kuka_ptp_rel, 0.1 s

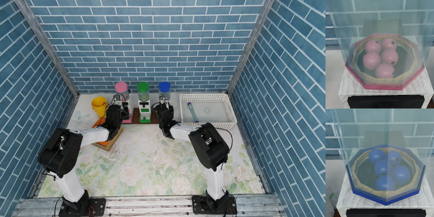R joints 34 113 67 25 32 11, 499 -79 143, 95 -1 -31, -1 -100 1, 46. L joints -22 105 55 30 -20 -7, 496 172 141, 95 0 -32, -1 -100 -1, 45. Camera -120 -62 867, 64 -1 -77, -1 -100 0

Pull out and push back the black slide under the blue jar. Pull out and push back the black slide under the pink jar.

R: GRIP(46.5)
L: GRIP(46.5)
